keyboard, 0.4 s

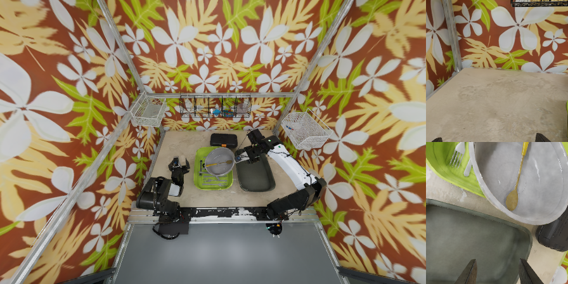R 196 664 399, -31 93 19, -37 -30 88, 42. L -254 782 456, -20 18 96, 98 1 20, 93. Camera 893, 0 78 63, 100 0 0

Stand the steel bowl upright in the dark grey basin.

R> a38 r5 s18 i11 q21 l7
